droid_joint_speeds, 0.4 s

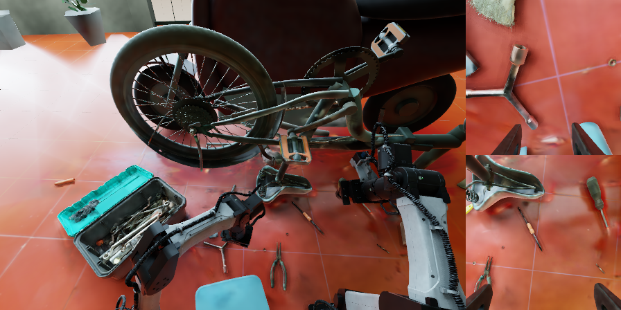R joints -12 77 98 -84 -6 -12, 277 -355 317, 47 0 -88, 2 -100 1, 94. L joints -52 111 90 -67 1 -33, 227 17 98, 0 -2 -100, -33 -94 2, 47. Camera -79 33 887, 69 -1 -72, -4 -100 -2

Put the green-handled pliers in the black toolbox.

[0.00, 0.00, 0.00, 0.00, 0.00, 0.00, 0.00, -0.26, 0.40, 0.43, -0.05, -0.01, -0.34, 0.49]
